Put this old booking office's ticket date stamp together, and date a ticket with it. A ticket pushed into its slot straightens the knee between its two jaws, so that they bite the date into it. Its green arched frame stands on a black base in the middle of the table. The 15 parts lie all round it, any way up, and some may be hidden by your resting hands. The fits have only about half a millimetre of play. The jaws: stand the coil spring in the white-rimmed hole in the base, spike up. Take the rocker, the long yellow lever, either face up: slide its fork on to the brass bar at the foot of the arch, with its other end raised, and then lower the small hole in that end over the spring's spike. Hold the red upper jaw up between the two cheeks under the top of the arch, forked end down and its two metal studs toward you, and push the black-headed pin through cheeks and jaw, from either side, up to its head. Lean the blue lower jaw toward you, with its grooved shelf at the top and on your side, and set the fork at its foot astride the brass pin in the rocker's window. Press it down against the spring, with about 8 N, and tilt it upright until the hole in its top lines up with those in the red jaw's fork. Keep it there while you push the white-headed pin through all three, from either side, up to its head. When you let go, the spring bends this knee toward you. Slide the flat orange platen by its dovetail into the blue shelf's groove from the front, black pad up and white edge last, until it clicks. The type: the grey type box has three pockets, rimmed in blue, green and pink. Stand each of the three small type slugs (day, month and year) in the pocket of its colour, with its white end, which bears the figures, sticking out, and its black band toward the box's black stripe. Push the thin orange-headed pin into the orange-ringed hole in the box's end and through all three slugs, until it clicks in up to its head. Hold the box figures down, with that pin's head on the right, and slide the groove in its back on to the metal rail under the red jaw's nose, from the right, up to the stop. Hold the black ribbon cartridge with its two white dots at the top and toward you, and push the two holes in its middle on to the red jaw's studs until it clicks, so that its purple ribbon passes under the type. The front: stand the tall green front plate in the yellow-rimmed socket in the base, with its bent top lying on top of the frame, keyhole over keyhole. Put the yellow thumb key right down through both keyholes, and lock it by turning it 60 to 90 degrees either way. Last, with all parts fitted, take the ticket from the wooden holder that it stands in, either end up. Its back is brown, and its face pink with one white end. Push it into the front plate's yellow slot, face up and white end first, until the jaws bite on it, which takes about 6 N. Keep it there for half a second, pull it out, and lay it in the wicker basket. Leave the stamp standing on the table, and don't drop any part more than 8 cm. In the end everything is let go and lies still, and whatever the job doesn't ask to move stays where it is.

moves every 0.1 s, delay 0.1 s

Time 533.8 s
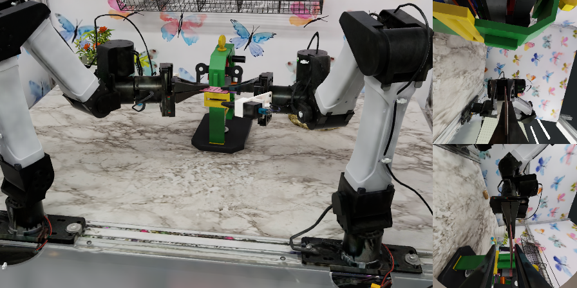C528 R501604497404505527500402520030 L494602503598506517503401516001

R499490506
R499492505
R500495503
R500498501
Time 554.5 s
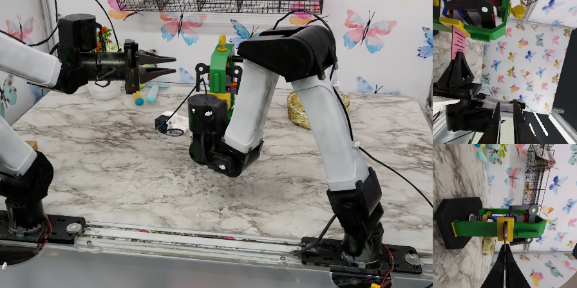C528 R497619514508502600501400502001 L478589500599506516503401516016

R498496486497492502500
R499496486498492503500
R498496484498495503500
R497497484499497502500
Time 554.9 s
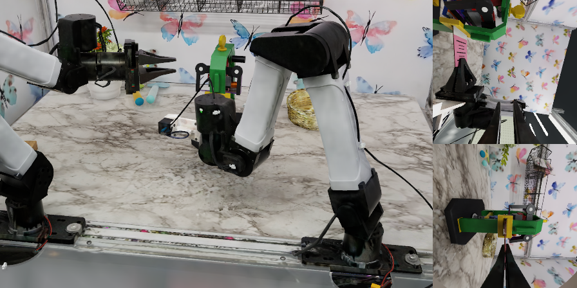C528 R498619510500505600501400505001 L478589500599506516503401516016

R496497484
R498497488
R498496489
R499496489
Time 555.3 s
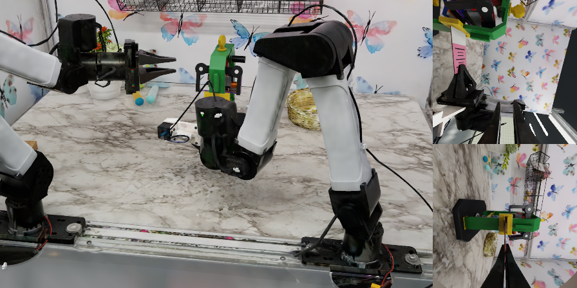C528 R497619506498505600501400505001 L478589500599506516503401516016

R498496488
R498495488500501503500
R499495489500501503500
R499495491500501503500
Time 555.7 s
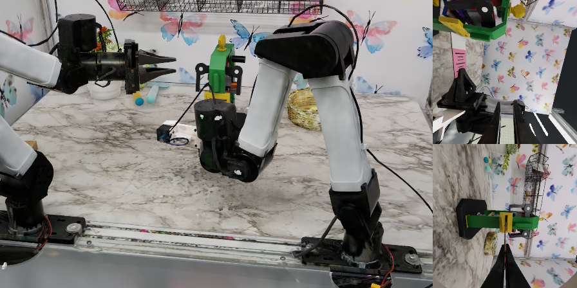C528 R497619504498505600501400505001 L478589500599506516503401516016

R500496494
R499497496
R499497496
R499497496
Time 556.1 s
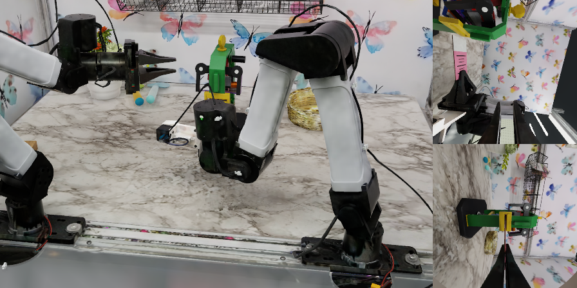C528 R497619503498505600501400505001 L478589500599506516503401516016

R499497496
R499497497
R499498499
hold
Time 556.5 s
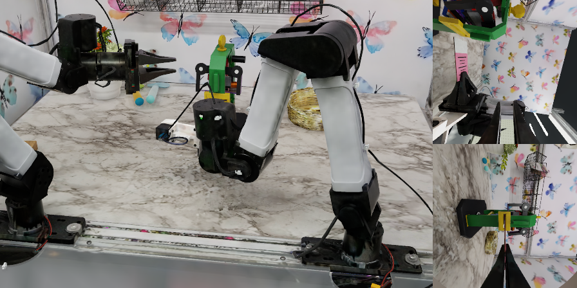C528 R497618502498505600503400505001 L478589500599506516503401516016

hold
hold
hold
hold
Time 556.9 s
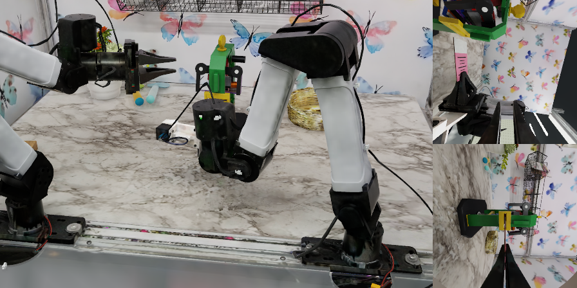C528 R497618502499505600503400505001 L478589500599506516503401516016

R508500494499499498500
R517502487497499497500
R531503490495498494500
R539503497492498492500
R541506504491498490500
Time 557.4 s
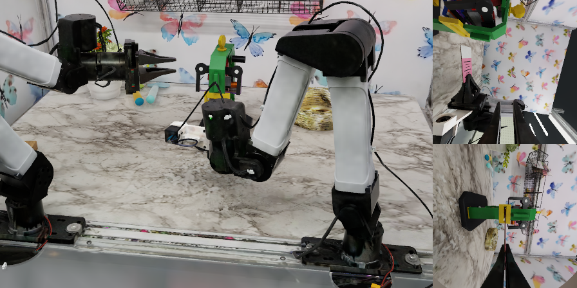C528 R503617498498508600500400508001 L478589500599506516503401516016

R541508512490497490500
R537512516488495489500
R533514517488494489500
R530513519488493489500
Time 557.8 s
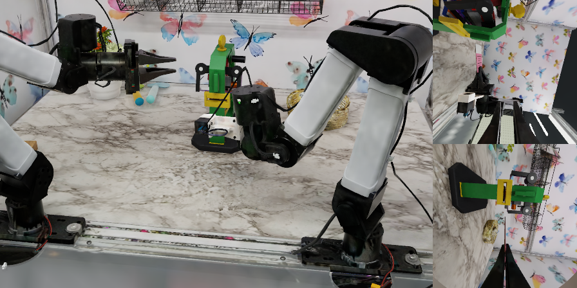C528 R518615503500514599497401514001 L478589500599506516503401516016

R528514520488491490500
R526514521488491490500
R524511522488491492500
R521508524488490493500
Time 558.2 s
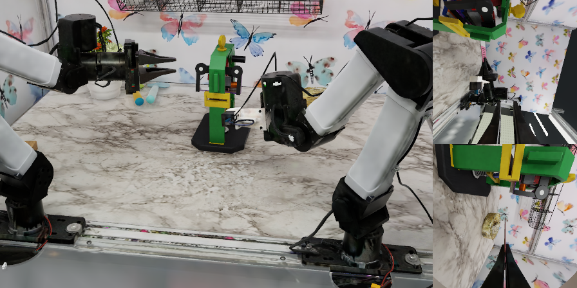C528 R532616510502523597492403523001 L478589500599506516503401516016

R519503527490490495500
R518499529492490497500
R518499530492490498500
R517501530491490498500
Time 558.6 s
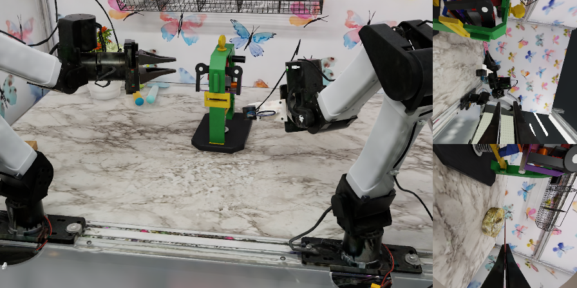C528 R543616518501532595489406532001 L478589500599506516503401516016

R518503532491490498500
R518504532491490499500
R518505531491491500500
R518504532491491501500
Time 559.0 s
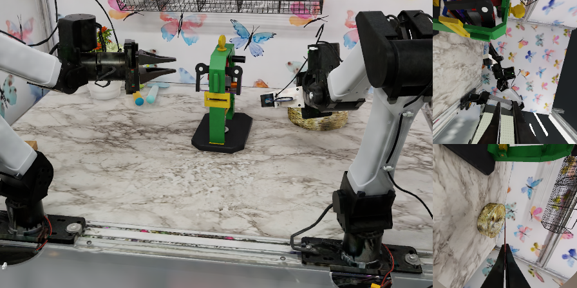C528 R552615528499539592489408539001 L478589500599506516503401516016

R518504534491491502500
R518505533491491502500
R518507533491492503500
R517509533491492504500
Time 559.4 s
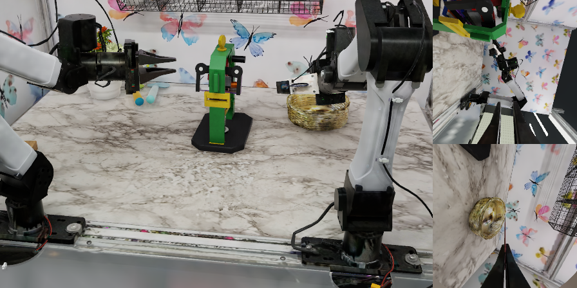C528 R560614539495545589490411544001 L478589500599506516503401516016

R516510533491493505500
R515512535491493506500
R513514536491493508500
R512515536491493509500
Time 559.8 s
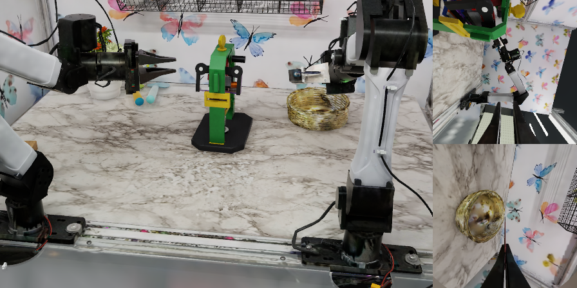C528 R567615551491550586494414550001 L478589500599506516503401516016

R503520533493494507500
R494524530494495505500
R487525520496496503500
R484522514497496503500
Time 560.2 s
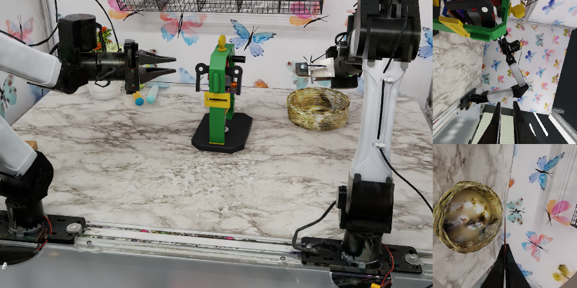C528 R570618562486554583497416554001 L478589500599506516503401516016

R487525507498497502500
R494528507
R498525506
R500530504
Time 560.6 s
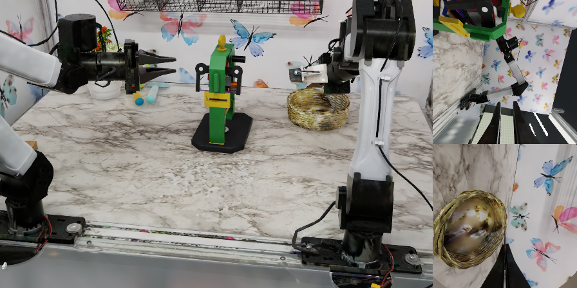C528 R567624564484555582497417555001 L478589500599506516503401516016

R500530502
R500529502
R500528502
R500525502
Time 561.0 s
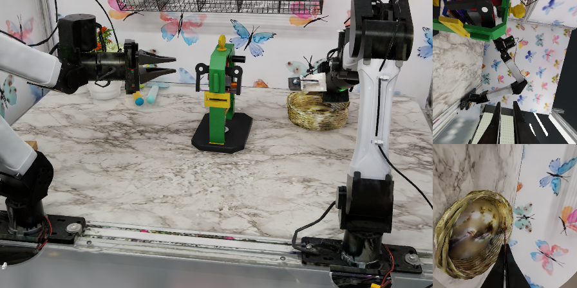C528 R567629564484555582497417556001 L478589500599506516503401516016

R500523502
R500522501
R500522500
R501523500
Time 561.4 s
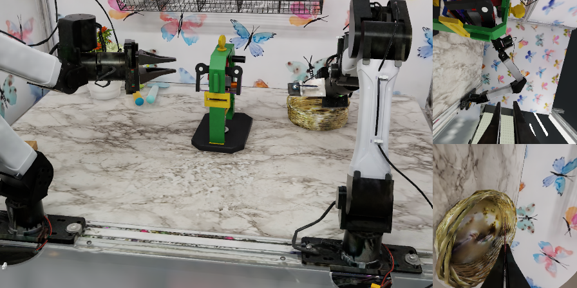C528 R567632564484555582497417555001 L478589500599506516503401516016

R501523500
R501520500
R501517499
R500515499
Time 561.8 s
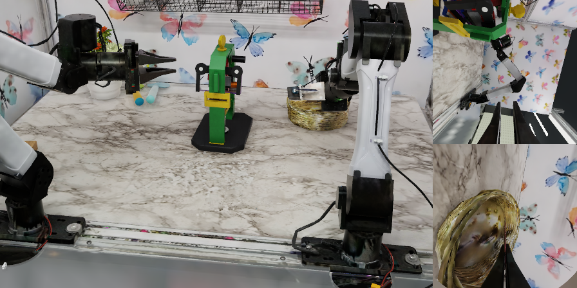C528 R567635565484555582497416555001 L478589500599506516503401516016

R501515499
R501515498
R500514498
R498509499
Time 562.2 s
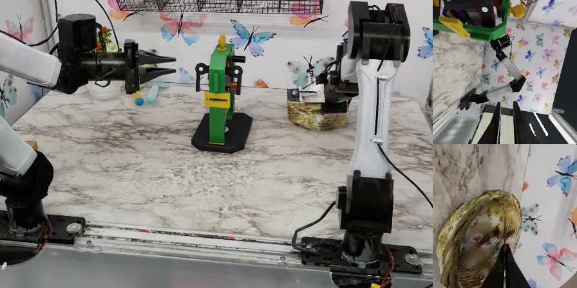C528 R567637564484555582497417555001 L478589500599506516503401516016

R499502500
hold
R500498501
hold
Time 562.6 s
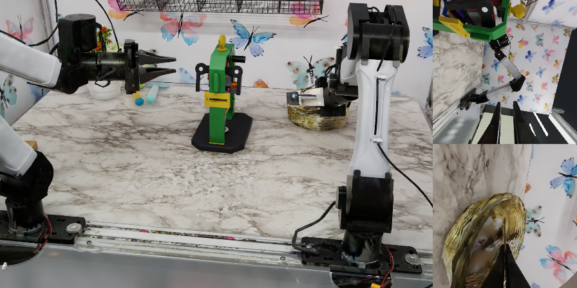C528 R566639564482556581497417556001 L478589500599506516503401516016

hold
hold
R502499500500500500516
R502499500500500500516
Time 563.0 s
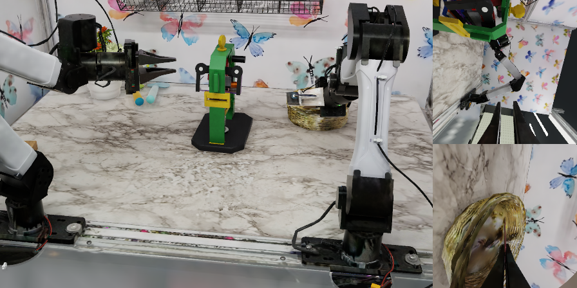C528 R566639564482555581497417556003 L478589500599506516503401516016

R501498500500500499512
R500498500
R501489495
R502480491
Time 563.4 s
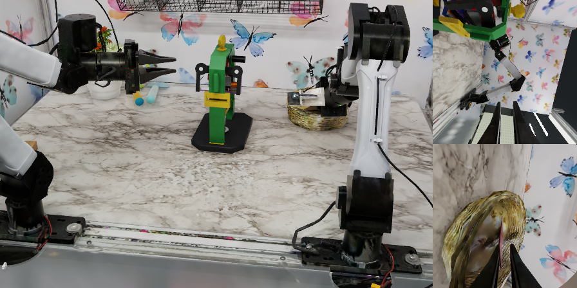C528 R567639564482555581497417556016 L478589500599506516503401516016

R503459481
R505436473
R504443478
R501463485
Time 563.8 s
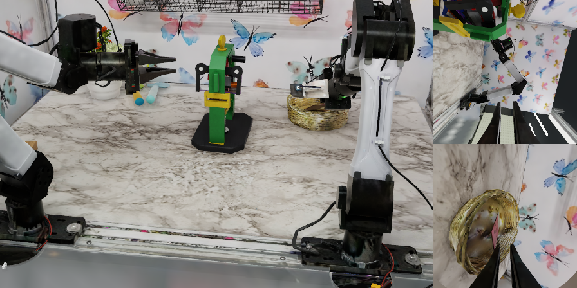C528 R568628560483555582497417555016 L478589500599506516503401516016

R498494490497499501500
R497509492494499501500
R498507494496499501500
R498505495497499500500
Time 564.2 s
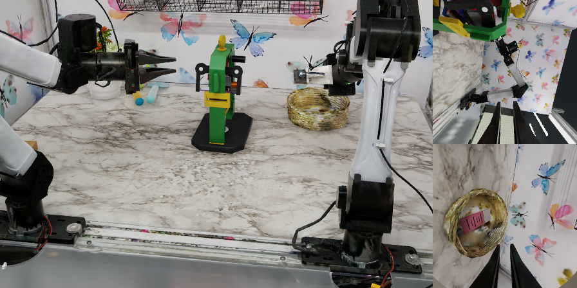C528 R568621558483553583497416554016 L478589500599506516503401516016

R499503496
R499502497
hold
hold
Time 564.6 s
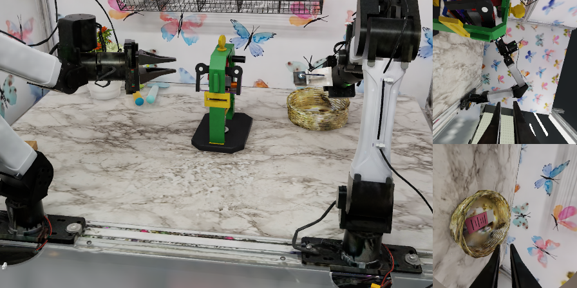C528 R568623557482555581496417556016 L478589500599506516503401516016

R500498500
R500497500
R500497500
R500497500
R500497501
R500496501
R500496501
R500496501
R500496501
R500496501
R500497501
R500497501
R500497501
R500497501
R500497501
R500498501
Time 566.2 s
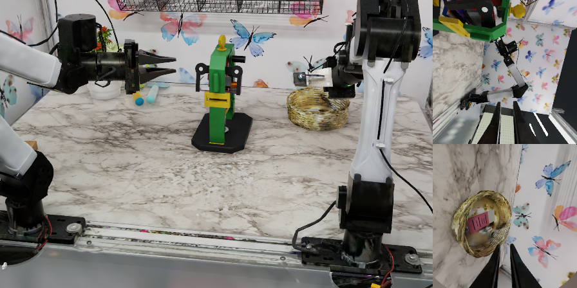C528 R568623557482556581496417556016 L478589500599506516503401516016

hold
hold
hold
hold
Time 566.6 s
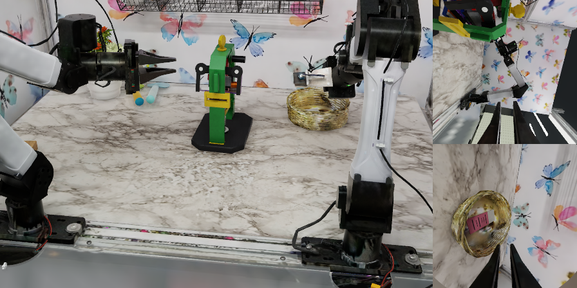C528 R568623557482556581496417556016 L478589500599506516503401516016

done
